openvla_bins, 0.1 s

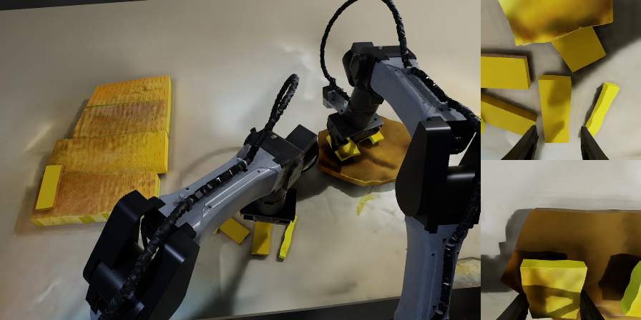R 244 -40 790, 0 53 85, 93 -32 20, 50. L 54 121 701, 2 53 85, 99 12 -9, 45. Camera 707, 0 -54 -84

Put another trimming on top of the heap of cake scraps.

128 128 128 128 128 128 170 127 130 130 127 128 127 123
